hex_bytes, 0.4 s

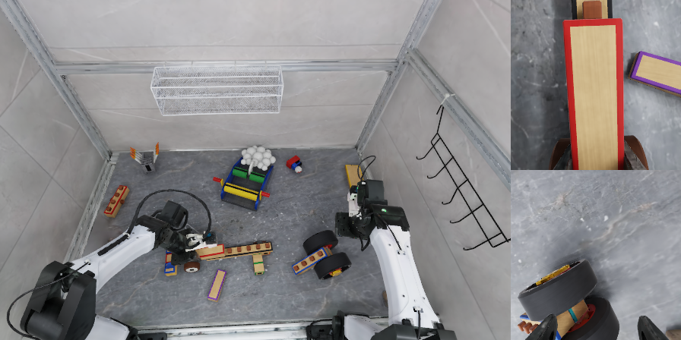R 299 736 347, 4 94 34, 99 0 -11, 62. L -172 851 306, 43 90 3, 14 -4 -99, 31. Camera 912, 2 79 61, 100 -2 0

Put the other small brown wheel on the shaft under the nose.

8008008008008008005197E980982D800800800FFF
